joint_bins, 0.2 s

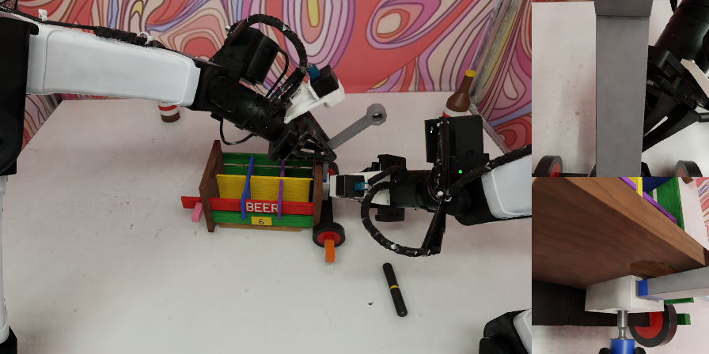R joints 8 79 22 19 -37 -79, 305 -163 69, 55 67 -49, 71 -6 71, 13. L joints -41 116 87 -16 44 35, 315 -121 144, -7 -86 -51, -100 8 0, 20. Camera -127 -34 495, 74 2 -68, 0 -100 -3

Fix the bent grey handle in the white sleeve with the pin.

129 129 129 129 129 129 0 128 128 128 128 128 128 0
